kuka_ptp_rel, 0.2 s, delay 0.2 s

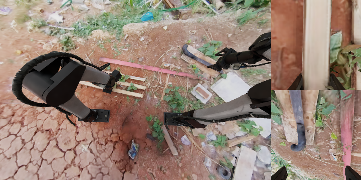R joints -35 113 89 -46 -19 81, 400 -508 221, 45 9 -89, -83 40 -38, 85. L joints -27 113 39 -26 -23 -109, 216 257 45, 3 41 -91, 98 -17 -4, 39. Camera 65 11 683, 23 1 -97, 4 -100 0

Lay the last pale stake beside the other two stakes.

R: GRIP(85.4)
L: PTP_REL {A1 -0.11, A2 2.21, A3 -0.01, A4 2.29, A5 0.02, A6 -0.11}
L: GRIP(0.0)
